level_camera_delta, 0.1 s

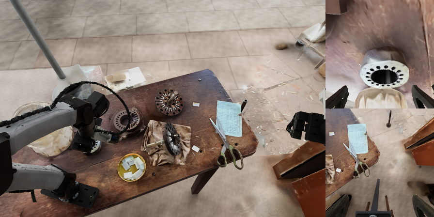R 384 462 231, 10 90 43, 96 2 -27, 93. L -289 708 325, -22 97 8, -16 4 -99, 92. Camera 772, 0 83 55, 100 0 0

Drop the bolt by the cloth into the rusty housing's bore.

R500500500 L545495466492510495461
